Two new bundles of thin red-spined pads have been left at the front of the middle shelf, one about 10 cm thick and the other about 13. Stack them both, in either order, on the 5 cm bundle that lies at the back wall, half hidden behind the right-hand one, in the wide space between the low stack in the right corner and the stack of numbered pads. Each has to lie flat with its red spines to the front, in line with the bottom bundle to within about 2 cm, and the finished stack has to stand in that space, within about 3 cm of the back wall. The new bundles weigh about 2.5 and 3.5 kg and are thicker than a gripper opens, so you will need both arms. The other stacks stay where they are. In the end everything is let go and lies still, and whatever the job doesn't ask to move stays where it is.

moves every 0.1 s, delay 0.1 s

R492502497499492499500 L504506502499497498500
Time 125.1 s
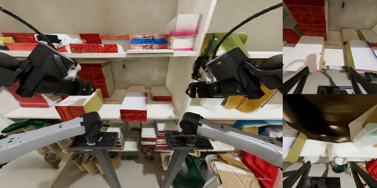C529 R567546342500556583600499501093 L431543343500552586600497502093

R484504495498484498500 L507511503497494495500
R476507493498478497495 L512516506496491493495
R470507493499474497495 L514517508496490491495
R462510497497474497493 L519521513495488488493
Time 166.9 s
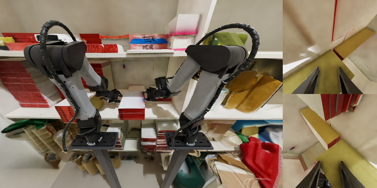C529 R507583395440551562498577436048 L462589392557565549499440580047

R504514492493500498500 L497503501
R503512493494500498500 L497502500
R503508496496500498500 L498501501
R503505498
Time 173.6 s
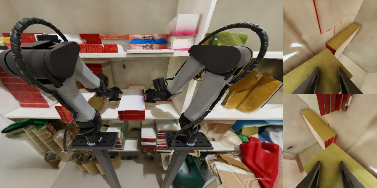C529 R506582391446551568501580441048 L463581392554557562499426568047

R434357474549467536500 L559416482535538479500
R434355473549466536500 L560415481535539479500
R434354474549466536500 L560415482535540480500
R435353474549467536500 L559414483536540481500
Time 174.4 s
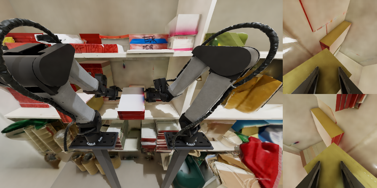C529 R506578391446543573501586449048 L463577392553550568500419559047

R438356473547466535500 L560417483533541483500
R437355473547465534500 L560417483533541483500
R437356473547465534500 L560418483532541483500
R437355474547464534500 L561417484532541483500
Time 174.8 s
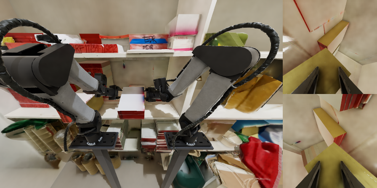C529 R506577392447542574500587451048 L463576392553549569500418557047

R437355475547464534500 L561416485532541483500
R437354476547464534500 L561415486533541483500
R437353477547464534500 L561415487533541483500
R436353478547464533500 L562414488533542483500
R436354478547464533500 L562415489532542483500
R436354479547464533500 L562415489531542483500
R436354480546464533500 L562414490531541483500
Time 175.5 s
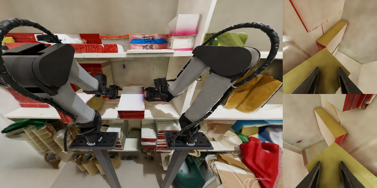C529 R506576392447541574500588452048 L463575393553548570500417556047

R436354480546464532500 L562413491532541483500
R435355481546463532500 L562413491531541483500
R435356482545463532500 L562414492531541483500
R434359482544463531500 L562415491530541483500
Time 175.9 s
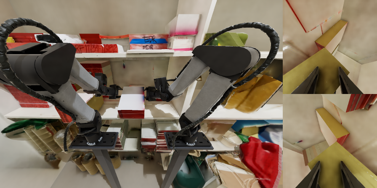C529 R506575393447540575500588453048 L463575394554547570500417556047

R433361481544462531500 L562417491530541483500
R433363481543462531500 L563418490529541483500
R432364482543462531500 L563418491529541483500
R432365481542461530500 L563419491529541483500
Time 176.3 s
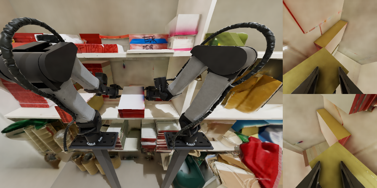C529 R506575395447539575500589454048 L464575396554547569500417556047

R431368481541461530500 L564421490528541483500
R431371481540460529500 L564423490527541483500
R430374480539460529500 L565425489525541483500
R430377479537459528500 L565428488524541483500
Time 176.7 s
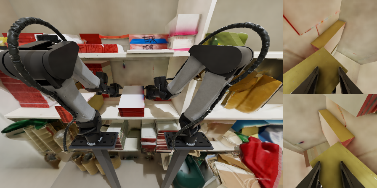C529 R506574397448538576500589455048 L464574398555546570500416555047

R429380479536459528500 L565431488523541483500
R500500500500500500500 L500500500500500500500
R500500500500500500500 L500500500500500500500
R498498499 L503498499
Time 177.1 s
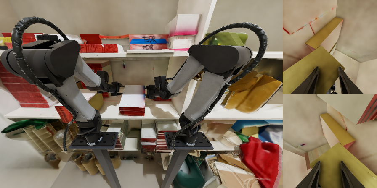C529 R508574399450538578498589455048 L465572400557544569502415553047

R497498499 L504498499
R504498497 L493498497
R511498495 L482498495
R514503489499503499500 L481492491502499506500
R517508483497507496500 L483487489504495515500
R521516478495513492500 L487484485506493523500
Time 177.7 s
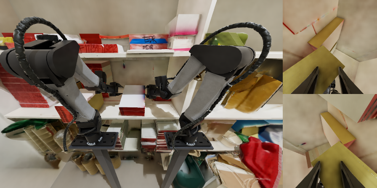C529 R508572396450537578497590456048 L464568396557544569505414550047

R525524475492517488500 L486488482504490528500
R527530470492518484494 L482499476500488531493
R530534467491519481494 L480507472496486532493
R532537463493517478492 L478511466495488534492
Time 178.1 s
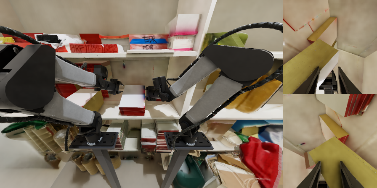C529 R508574388459542581500589454042 L466563389546550573521414546041

R533538461494515475495 L477513462493489534495
R534537460496512472493 L476514458493493535493
R535534460498510471495 L476513458493495535500
R534531462500506471493 L476512459494500534494
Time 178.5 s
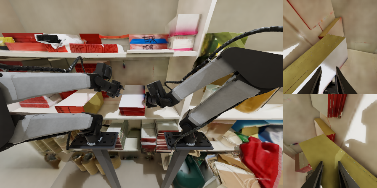C529 R509580374473550582515587453033 L468565373533564570547425547032

R533530463501502470500 L476511461494502533500
R531527467503499471494 L475509464495505532495
R530525470504497472500 L477508466495508530500
R527523472505495473495 L478505470497510529495
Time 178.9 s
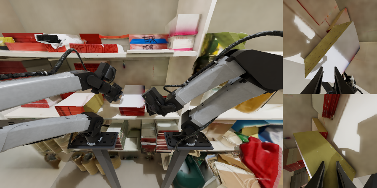C529 R510584365477551583532584457027 L469568362528572563566438543027

R526521475506494474500 L479504472498511527500
R523518478507493475500 L481504475499513526500
R521517480507491477500 L481504477500513525500
R519515483509492479494 L482505481502514524495
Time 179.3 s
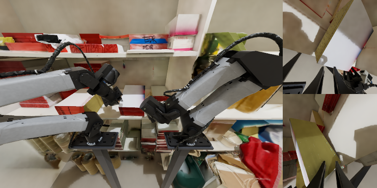C529 R509588353471552581552579467023 L470570350526581553585455527023

R519511487512493481494 L484505484503515524495
R515508490513494484494 L485507489505515523494
R513504494514495488500 L487509493507515523500
R509500499515498494495 L488513499509514524495
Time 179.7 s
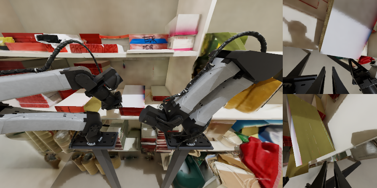C529 R506591346465551578562576479017 L471573344526584548594466509016

R505496502515500499500 L488518503511514526500
R502491506515504505495 L488522509515512526495
R500487509514506510500 L490519514518511523500
R505488512513508508500 L491510517518506517500
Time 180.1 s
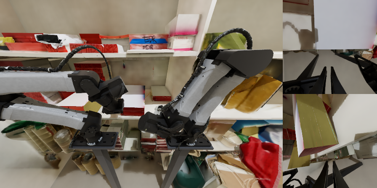C529 R500590343457542579556582487011 L471582341517586549598488487010

R507488513511510510500 L493505519519504513500
R509487513510510510500 L494502520519503512500
R510488513509511510500 L493504519518503512500
R512490514508511508500 L492502518516502511500
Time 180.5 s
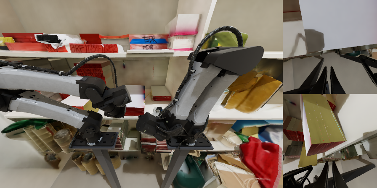C529 R497588343454535581545588487011 L472585342515582555598496480010

R513491514507511508500 L493500518516502509500
R513491513506511509500 L493499517517503509500
R513491513505512510500 L493500517517503510500
R514493513505511508500 L492499516516502510500
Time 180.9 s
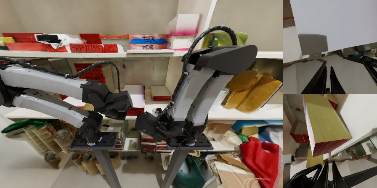C529 R495586343453530583533593485011 L473587343515579560597501474010

R516495513505510504500 L491496516514500508500
R517496512506509501500 L491494515512499506500
R519497512506509498500 L490493514511498505500
R521499513506509496500 L489494513510498506500
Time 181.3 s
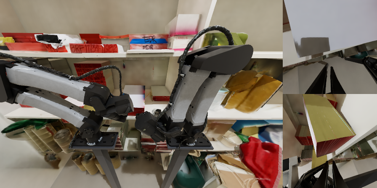C529 R493585343452527584525596484011 L474588344515576563596504473010

R521500513506508494500 L489494513510498506500
R521500512506508494500 L489494512509498506500
R519501511506507494500 L490494511508498505500
R515500509505506495500 L492495509506498504500
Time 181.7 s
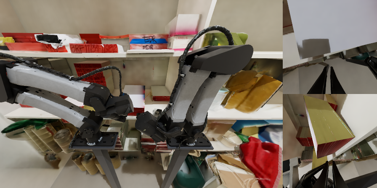C529 R497585345456525586527595486011 L473587345513573567596507473010

R510500507503504497500 L493496507505498503500
R505500504502502498500 L495498504503499503500
R502500501 L496499502
L498500500
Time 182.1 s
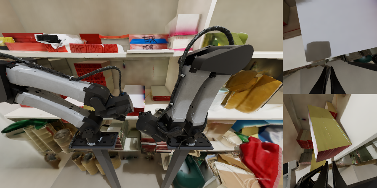C529 R499585346460524588528595487011 L471586347511571570596511474010

hold
hold
hold
hold
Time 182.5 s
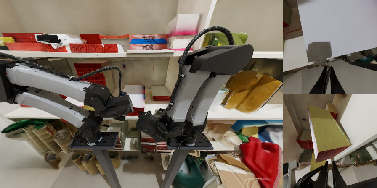C529 R499585346460524588529595488011 L471586347510571570596512474010

hold
hold
R498499504 L500500505499499499500
R497499508498500500500 L499499510499498499500
R496499510 L499499512498498498500
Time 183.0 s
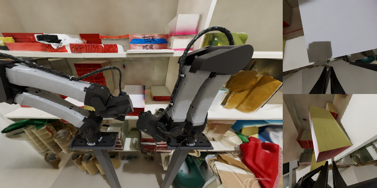C529 R499584347461523589528595488011 L469586349507571570597513478010

R495500507 L503500509498501498500
R494499505498498501500 L506500507497503498500
R495499506498497501500 L508500506498504498500
R496499507498498501500 L509499507498504497500
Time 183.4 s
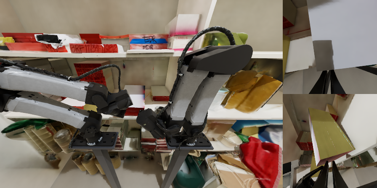C529 R498584350461524589529595486011 L468586352504572569597514480010

R497498509 L510497509500504496500
R498497509 L511495509501503496500
R499496508 L511493508503503495500
R500495507500502502500 L512492508504502495500
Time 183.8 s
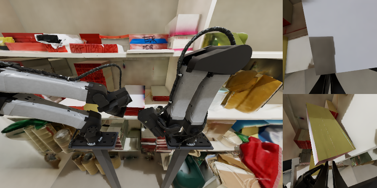C529 R497585350458527587531594486011 L468587352504575566596515477010

R501495507501503503500 L512492508504501494500
R501495507501503503500 L512492507504500493500
R501494507501504504500 L512492508504500493500
R501494507501504503500 L512492508504500493500
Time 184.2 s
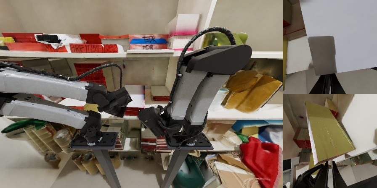C529 R497585350457527586532594486011 L467587352504575566596516476010

R501495507501504503500 L512492507504500493500
R501495506501504503500 L511492507505500493500
R501495506501504503500 L511492506505500494500
R501495506501504503500 L510492506504500494500
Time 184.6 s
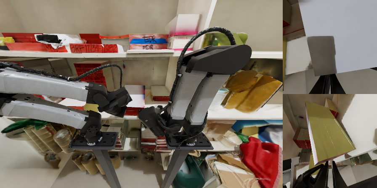C529 R497585351457527586532594486011 L468588353505575566596515476010

R501495506501504503500 L509492506504500495500
R501495505501504503500 L509491506504500495500
R501495505501504503500 L508492505504499495500
R501495505501504503500 L508492505504499495500
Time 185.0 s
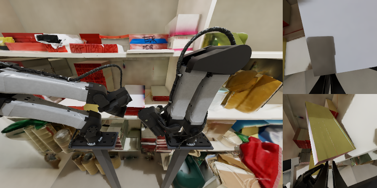C529 R498585351458527586532594486011 L468587353506575566596514475010

R501495505501504503500 L508492505504499495500
R501495504501504503500 L507492505503499496500
R500495503501503503500 L506493505503499496500
R500495502501503503500 L505493504503499497500
R500495502501502503500 L505493504503499497500
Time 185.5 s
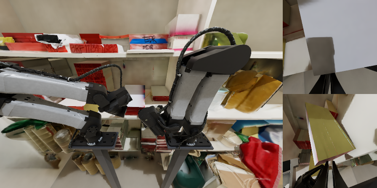C529 R498585351459527587531594486011 L469587353507574566596513475010

R500495502501502503500 L505494504503499497500
R500495502501502502500 L504494503503499497500
R499495501 L504494503502499498500
R499496501 L502495503
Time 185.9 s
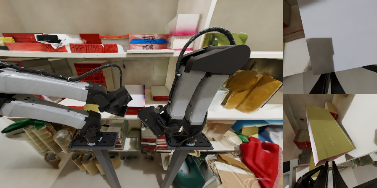C529 R498584352460526588530594485011 L470587353508574567596512476010

R499497500 L501495503
R499497500 L501495502
R499497500 L502495502
R499497500 L501495502
R498497500 L501495502
R499498500 L501495502
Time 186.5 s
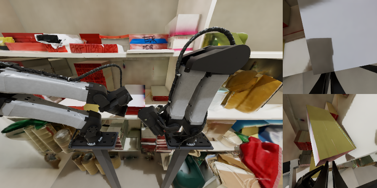C529 R498584352460526588530594486011 L470586354508574567596511476010

R499498499 L501496501
L500497501
L499498501
R499502499
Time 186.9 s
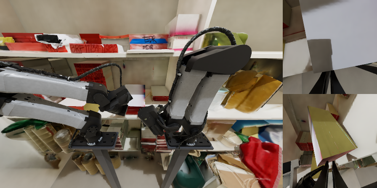C529 R498583352461525589528595486010 L470586354508573568597511477010

R499503498
R499503498
R499502501 L499500502
R499502504 L499499504
R500501507 L500498507
R500500509 L501498508
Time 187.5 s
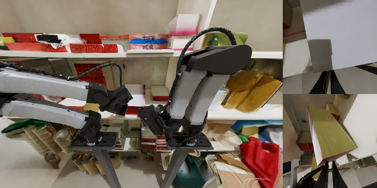C529 R498582353460525588528595486010 L470585355508573568597511478010

R501501507 L502499505
R502502504 L502501502
R501502501 L501502500
R501502501 L501503499
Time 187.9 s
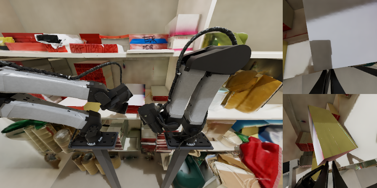C529 R498582355461525588528595486010 L470584356507572569597512478010

R501502501 L501503499
R501502501 L501504499
R501502501 L501504499
R502502501 L501504499
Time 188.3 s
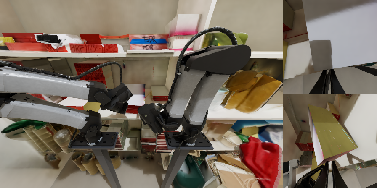C529 R497582355460525588529595486010 L470584357507572569597512478010

R502502501 L502503498
R502502500 L502503498
R502502500 L501503498
R502502500 L502503498
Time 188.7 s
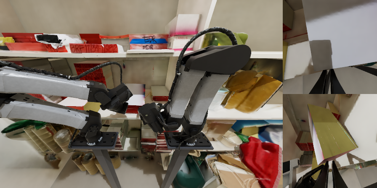C529 R497582355459525588528595486010 L470584357507572569597513477010

R502502500 L502503498
R504498503501503501500 L502498503502500498500
R507494506502506503500 L503493508505499497500
R508491508503508504500 L503490510506498496500
R510488509504510505500 L502488512508497497500
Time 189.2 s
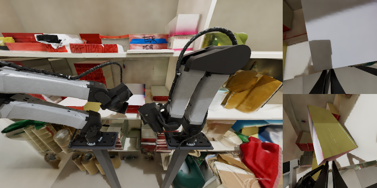C529 R498582355460525588527595486010 L471584357508572569597512477010

R510488509504510505500 L502488511508496497500
R510488508504510504500 L501487511508496497500
R508489509504509506500 L500487513508494497500
R506490510503509507500 L499487515509492496500
